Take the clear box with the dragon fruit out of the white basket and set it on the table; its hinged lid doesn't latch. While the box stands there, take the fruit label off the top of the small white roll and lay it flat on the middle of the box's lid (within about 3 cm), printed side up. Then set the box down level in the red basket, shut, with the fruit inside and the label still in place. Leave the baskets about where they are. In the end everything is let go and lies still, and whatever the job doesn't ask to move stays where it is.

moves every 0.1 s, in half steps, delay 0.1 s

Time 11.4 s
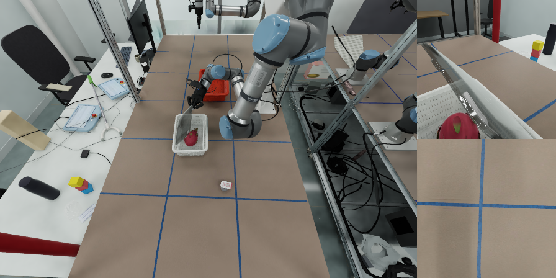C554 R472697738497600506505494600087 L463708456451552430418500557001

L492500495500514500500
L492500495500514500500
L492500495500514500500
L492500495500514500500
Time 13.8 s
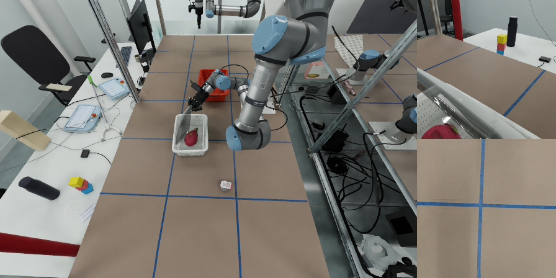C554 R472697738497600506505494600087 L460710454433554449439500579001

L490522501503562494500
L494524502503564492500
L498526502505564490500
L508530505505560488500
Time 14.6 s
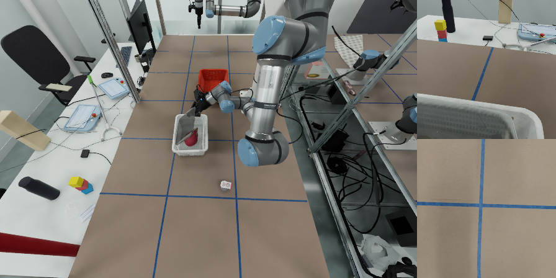C554 R472697738497600506505494600087 L460716455423562487483500599001

L523538514501524490532
L523540516501522490532
L519532512499516492522
L519532510499512490507
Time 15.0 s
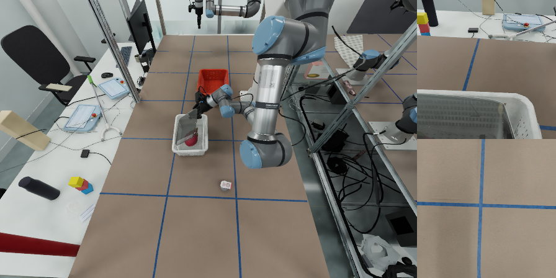C554 R472697738497600506505494600087 L463720457424565496494500600029

L519532508499510488500
L521532508499510488500
L519530506499508488500
L516528505499506488500
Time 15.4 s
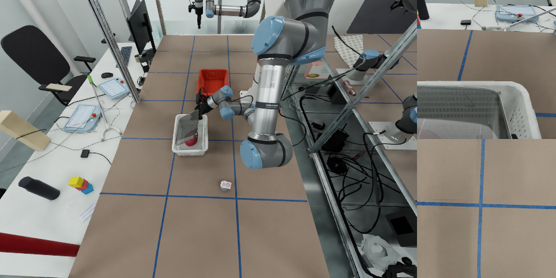C554 R472697738497600506505494600087 L465724458427568499499500600033

L512528503499504490500
L510528501499502490500
L508526499501502492500
L506524500501500492500
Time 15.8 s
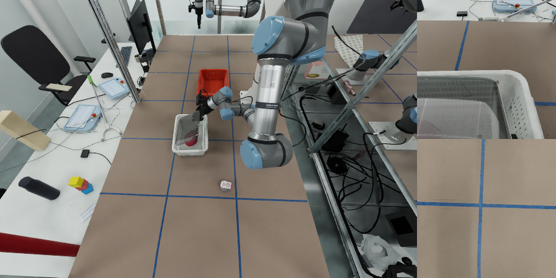C554 R472697738497600506505494600087 L467727459430572501501500600033

L504520500501500492500
L502516500
L502514500500500496492
L500514500500500496492
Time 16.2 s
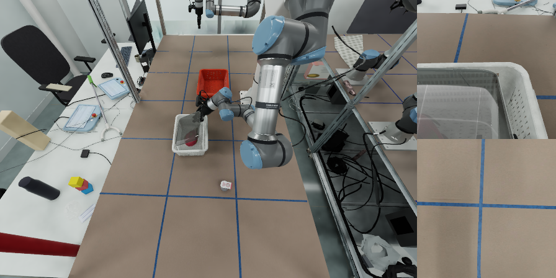C554 R472697738497600506505494600087 L468730459433574501501500600033

L500514500500500496492
L500514500
L500512500
L500510500
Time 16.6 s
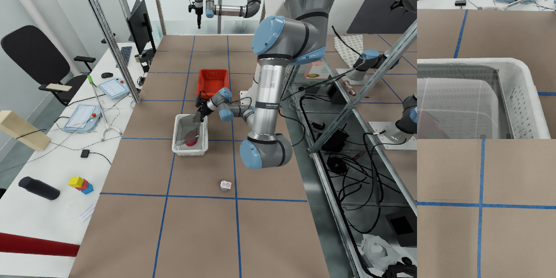C554 R472697738497600506505494600087 L468732459434575501501500600025

L498510500
L500510500
L500510500500500498500
L500510502
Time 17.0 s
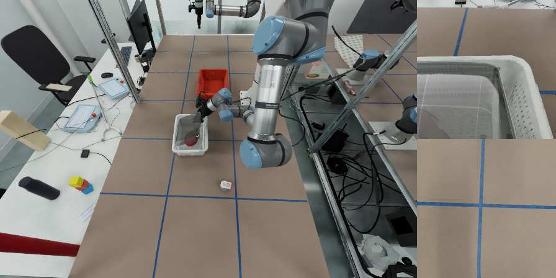C554 R472697738497600506505494600087 L468733458434575501501500600025

L502510502
L502510502500500496500
L500508502
L500508502
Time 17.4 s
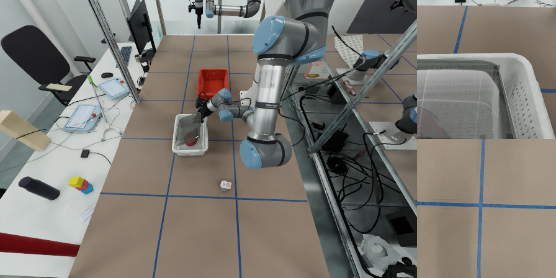C554 R472697738497600506505494600087 L468734459435576501501500600025

L500508500
L498508498
L498506498
L498504500
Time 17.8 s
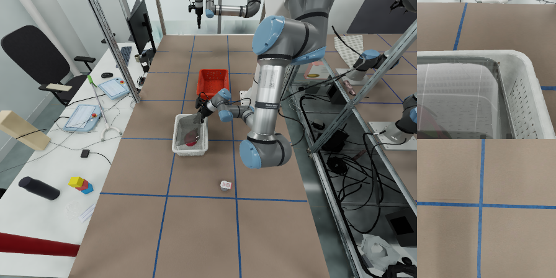C554 R472697738497600506505494600087 L469735459436577501501500600025

L498502500502500500476
L498502500502500500476
L498502500502500500476
hold
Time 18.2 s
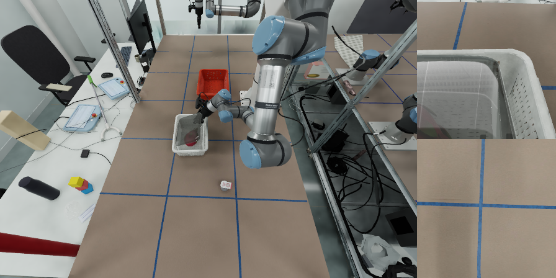C554 R472697738497600506505494600087 L469735459436577501502500600020

L498500498500500500485
hold
hold
hold
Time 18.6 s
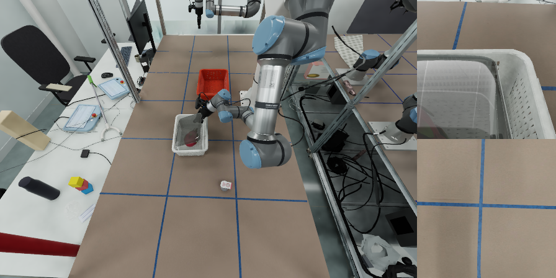C554 R472697738497600506505494600087 L468735459436577501502500600003

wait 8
R503494490500496500482
R504486482500494500482 L500498502498500500497
R508480471500490500482 L500496502
R509476465500488500490 L500496502
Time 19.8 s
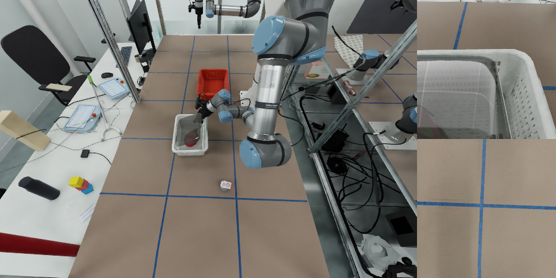C554 R472696737497600506504494600081 L468735458436577501501500600003

R511476461498488500494 L500494504
R511474459498486500500 L500494504498500500497
R511478465498488500500 L500494504
R511476465500488500500 L500492504496500500497
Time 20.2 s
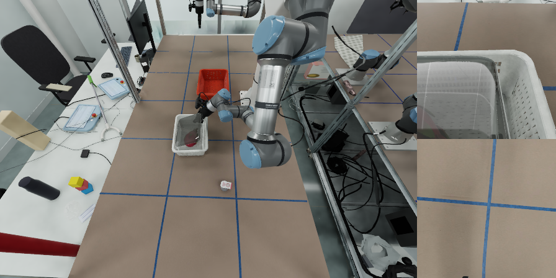C554 R473693732497600505499495600069 L468735458436577500501501600003

R511476463500488500500 L500490504
R511476461500488500500 L500488504496500500497
R511474461500488500500 L500486504
R511474459498486500500 L500484504496500500497
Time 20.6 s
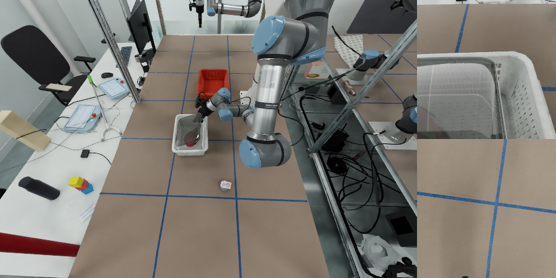C554 R474690728496600505494495600069 L468734458436577499501503600003

R511474459498486500500 L500484504494500500497
R509476465498488500500 L500486502
R515462443498480500500 L498464504
R521446420498474500500 L499444506
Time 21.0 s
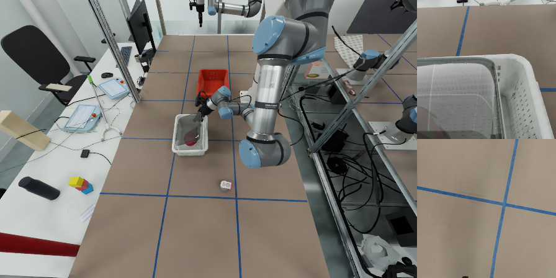C554 R475687723496600504488495599069 L469732458436576497501505600003

R526432398498466500500 L499416508
R530422383498462500500 L499394508
R532416375498458500500 L499386508
R533412371498458500500 L499384506
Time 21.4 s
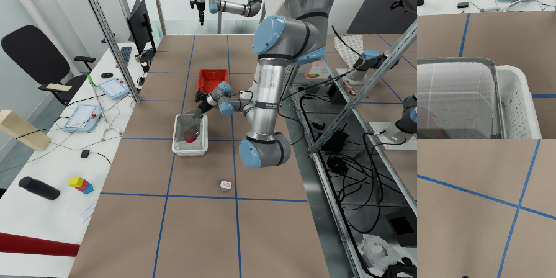C554 R478680713495600503476496597069 L469723459436576496501506600003

R533410369498456500500 L499390508
R533410369498456500500 L497396510
R527432389498464500500 L494422523
R523454410498470500500 L491446531
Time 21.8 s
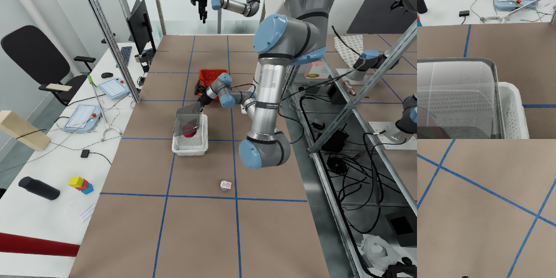C554 R482669697495600501459497591069 L468710460436576496501506600003

R518474428498476500500 L487468539
R515486443498480500500 L486482543
R512494449498482500500 L484488547
R512496451498484500500 L482494548
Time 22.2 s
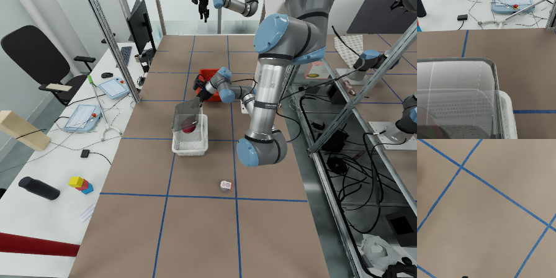C554 R484665688495600500449498586069 L467705464436576496501506600003

R509498461498488500500 L485496539
R507498463500488500500 L485498539
R507500465500490500500 L485500539
R507500465500488500500 L483500542
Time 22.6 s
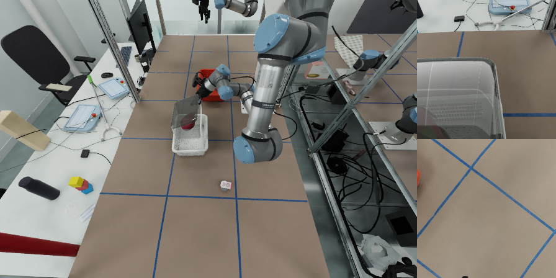C554 R485665683495600499445498583069 L466704469435576496501506600003

R507500463500488500500 L484500544
R509498463500488500500 L484500546
R509498463498488500500 L482500548
R509498463498488500500 L482500548
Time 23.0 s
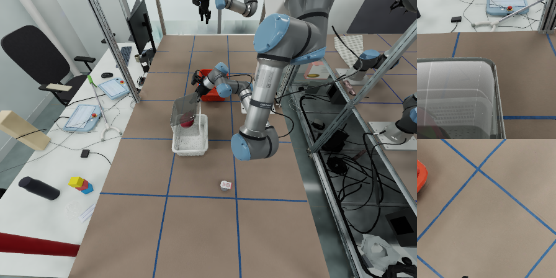C554 R486665679495600499441498581069 L464704474436576496501506600003

R507498465498488500500 L484500544
R507500465498488500500 L484500544
R507500465500488500500 L484500544500502500497
R507500463500488500500 L484500546
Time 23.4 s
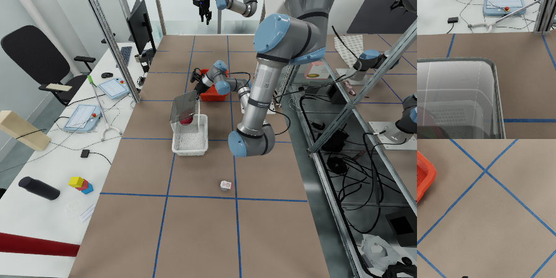C554 R487665675495600498437499578069 L462704480436576496501506600003

R509498463500488500500 L484500546
R509498463500488500500 L482500548
R509498463500488500500 L482500548
R509500461498488500500 L482500548
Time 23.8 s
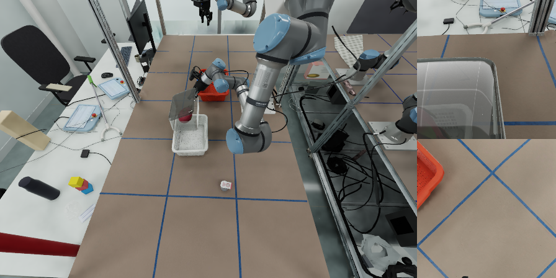C554 R488665671495600497434499575069 L460704485435576497502506600003

R507500465498488502500 L484500544
R507500465498488502500 L484500544
R507498465498488502500 L484500544
R509500465500488500500 L484500546
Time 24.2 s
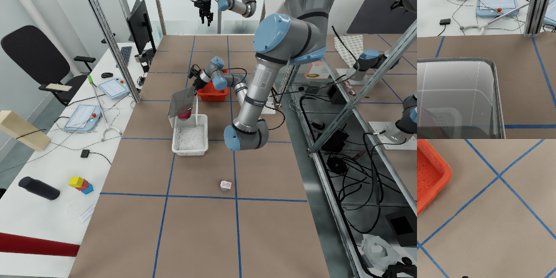C554 R489665667495600497430499572069 L459704491435576497502506600003

R509500465500488500500 L484500547
R509500463500488500500 L482500548
R509498463500488500500 L482500548
R509498463500488500500 L482500548
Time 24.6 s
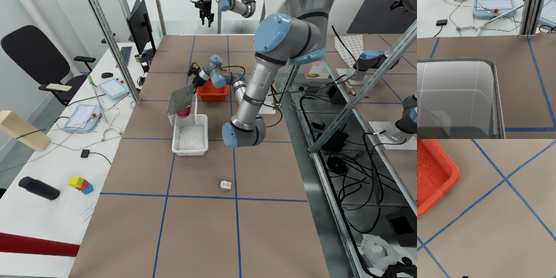C554 R490665663495600496427499568069 L457704496435576497502506600003

R507498465500488500500 L484500544
R507500465500488500500 L484500544
R507500465498488500500 L484500544
R509500465498488500500 L484500546
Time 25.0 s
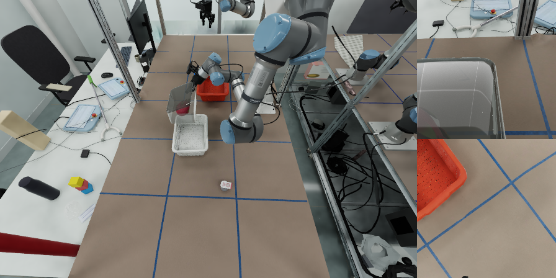C554 R491665658495600496424499565069 L455704501435576497502506600003

R509500463498488500500 L482500548
R509498463498488500500 L482500548
R509498461500488500500 L482498548
R509498461500488500500 L482498548500502500497
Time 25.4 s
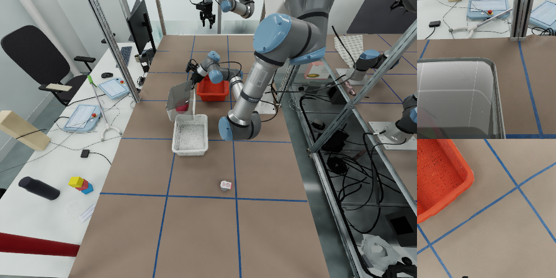C554 R492665654496600495421500561069 L453704507435576497502506600003

R507498465500488500500 L484498544
R507500467500488500500 L484498544
R507500467498488500500 L484498546
R509500465498488500500 L484498547
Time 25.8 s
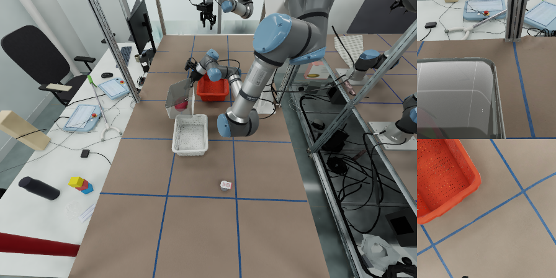C554 R493665650496600495418500557069 L451704512436576497503506600003

R509500463498488502500 L482498548
R509498461498488502500 L482498550
R509498461500488502500 L482498550
R509498461500488500500 L482498550
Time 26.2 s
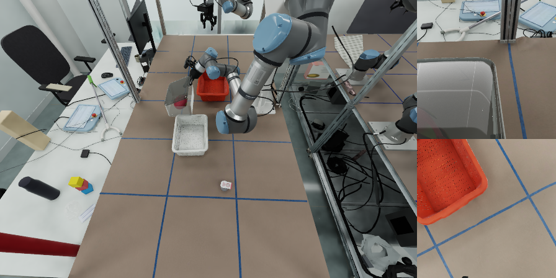C554 R494665646496600494415500553069 L450704517436576497503506600003

R507498465500488500500 L484498546
R507500467500488500500 L484500544
R507500467500488500500 L484500546
R509500465500488500500 L482500546
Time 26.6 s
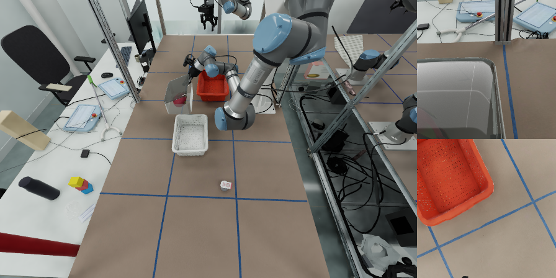C554 R495665642496600494413500549069 L448705523436576497503506600003

R509500463498488500500 L482500548
R509500463498488500500 L482500550
R509498463498488500500 L482500550
R509498463498488500500 L482500550
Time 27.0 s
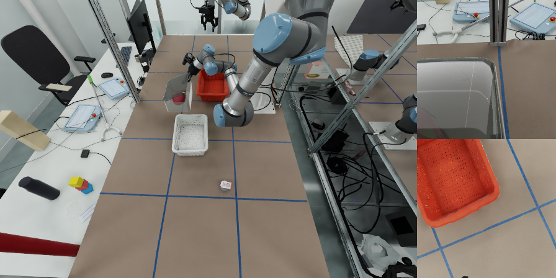C554 R496665638497600493411500545069 L446705528436576497503506600003

R507498467500488500500 L484500546
R509500467500488500500 L484506544
R509500465500488500500 L485512541
R509500463500488500500 L485518541
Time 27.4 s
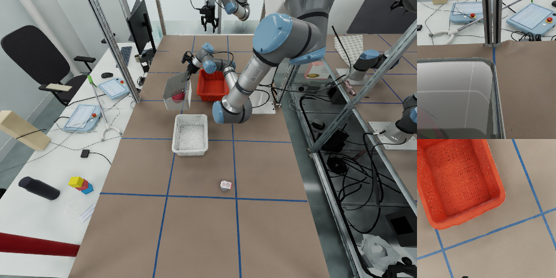C554 R497665634497600493409500541069 L444705533436576497503506600003

R509500463500488500500 L485520541502502500497
R509498463498488500500 L486524543
R509498463498488500500 L488526543
R509498461498488502500 L488526545
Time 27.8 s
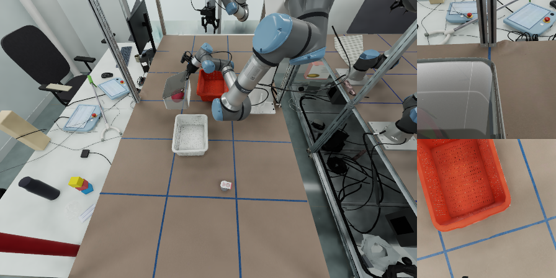C554 R498665630497600492407500536069 L442708537435576497503506600003

R507500467500490502500 L491522539
R507500467500490502500 L491526535
R509500467500488500500 L493530531
R509500465500488500500 L492536529
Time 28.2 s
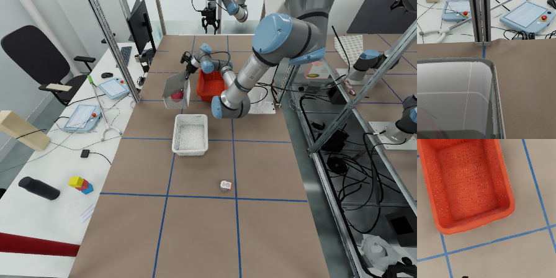C554 R499665626497600492405500532069 L441711542436576498504506600003

R509498463498488500500 L492538529
R509498463498488500500 L492540529
R509498463498488500500 L492542529
R509500463500488500500 L492542529
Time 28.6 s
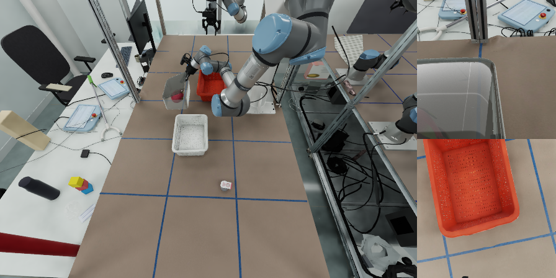C554 R500665622498600491404500527069 L440715545436576498504506600003

R509500467500488500500 L494538527
R509500465500488500500 L494538527
R509500463500488500500 L494538527
R511498461498486500500 L494538527
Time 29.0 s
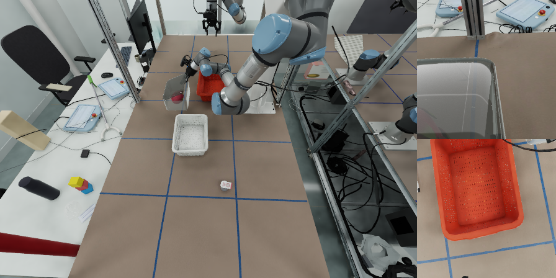C554 R501665618498600491403500523069 L439720547436576498504506600003

R511498461498486500500 L494538527
R511498461498488500500 L494536525
R509498465498488500500 L496534524
R509500467500490500500 L496530522
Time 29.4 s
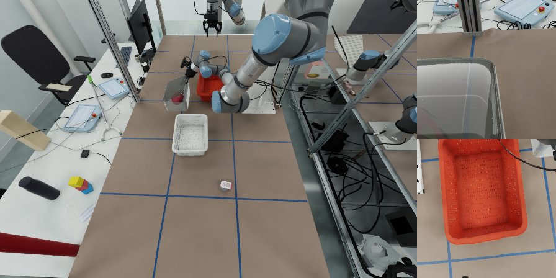C554 R503665613499600491402500518069 L438725550436576498504506600003

R506500473500492500500 L498524518
R506500475500492500500 L497522516
R506500477500492500500 L499520514
R506500477500492500500 L499520512
